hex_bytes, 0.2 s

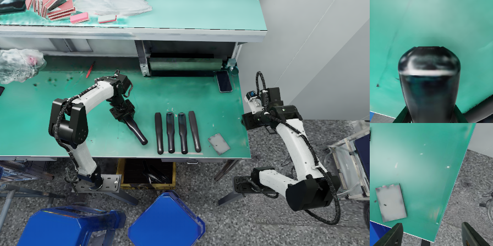R 302 774 414, -13 91 40, 94 -1 33, 63. L -266 886 472, 11 99 -11, 79 -1 61, 42. Camera 951, 2 89 45, 100 -2 0

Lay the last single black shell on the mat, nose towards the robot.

80080080080080080051E77691F84B8457EA9CACDE
